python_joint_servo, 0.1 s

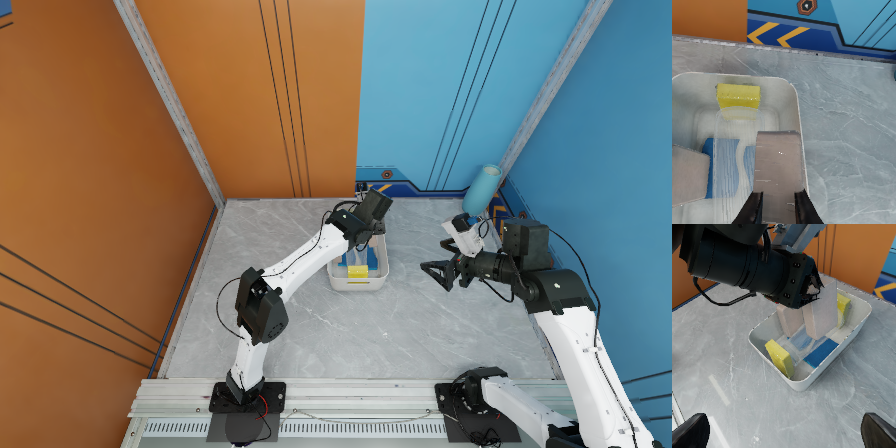R joints 6 58 73 -54 -38 -18, 246 -170 329, 54 68 -49, 73 -67 -13, 94. L joints -45 115 114 -44 -21 -38, 430 -33 240, 72 -20 -66, -5 -97 23, 18. Camera -113 56 881, 64 1 -77, 1 -100 -1
right.servo_j([0.110, 1.008, 1.271, -0.937, -0.665, -0.306])
right.gripper.move(0.094)
left.servo_j([-0.785, 2.015, 1.995, -0.766, -0.372, -0.671])
left.gripper.move(0.018)

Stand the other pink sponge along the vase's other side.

right.servo_j([0.108, 1.015, 1.271, -0.945, -0.661, -0.306])
left.servo_j([-0.793, 2.057, 2.044, -0.769, -0.448, -0.697])
left.gripper.move(0.015)
